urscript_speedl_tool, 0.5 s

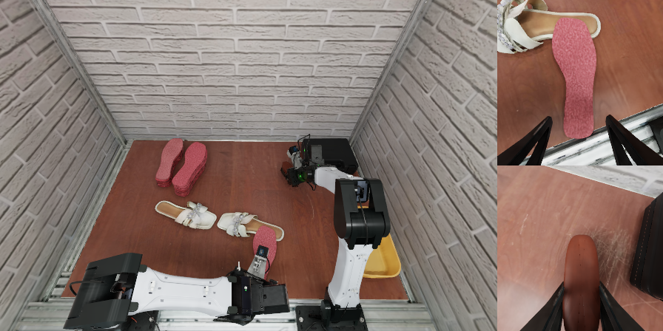R 196 752 562, -23 79 57, 93 0 37, 43. L 31 745 151, 18 87 46, 94 -2 -34, 74. Camera 802, 1 78 63, 100 -1 0

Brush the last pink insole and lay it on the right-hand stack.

speedl(in_tool([0.000, 0.000, 0.000, 0.00, 0.00, 0.00]), a=5) # right
rq_move(177) # right
speedl(in_tool([-0.007, 0.007, 0.003, 0.00, 0.00, 0.00]), a=5) # left
rq_move(51) # left
